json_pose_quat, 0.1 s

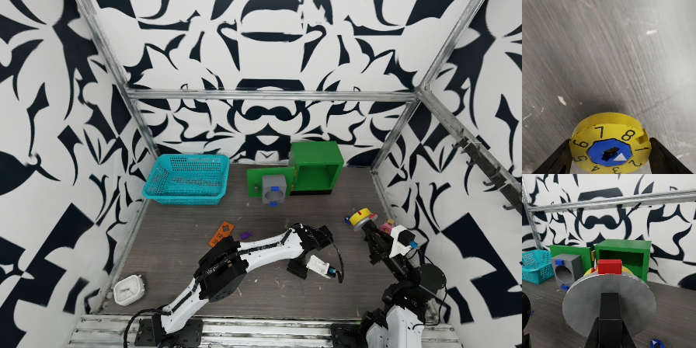R 258 -311 248, 90 44 4, 44 -90 -3, 14. L 210 -126 50, 3 -14 -99, -89 44 -9, 67. Camera -60 27 873, 65 0 -76, 2 -100 1
{"right": {"position": [0.258, -0.311, 0.248], "rotation": [0.175, -0.677, -0.145, -0.700], "gripper": 0.014}, "left": {"position": [0.210, -0.126, 0.050], "rotation": [0.022, 0.526, -0.848, 0.068], "gripper": 0.067}}

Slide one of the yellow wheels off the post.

{"right": {"position": [0.260, -0.313, 0.256], "rotation": [0.162, -0.673, -0.153, -0.705], "gripper": 0.000}, "left": {"position": [0.211, -0.107, 0.025], "rotation": [-0.003, 0.531, -0.847, -0.005], "gripper": 0.062}}
